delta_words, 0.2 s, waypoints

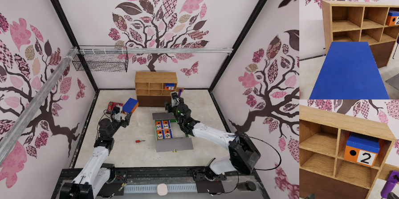R 153 621 524, -18 10 98, 96 -18 20, 77. L -145 653 433, 44 9 89, 90 -6 -44, 64. Camera 890, 1 77 64, 100 -1 0

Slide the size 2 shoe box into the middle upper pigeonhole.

R right 6 away 34 cw 13 tipleft 11 close 1 L left 7 up 1 away 4 tipaway 2 ccw 2 tipleft 3 close 5
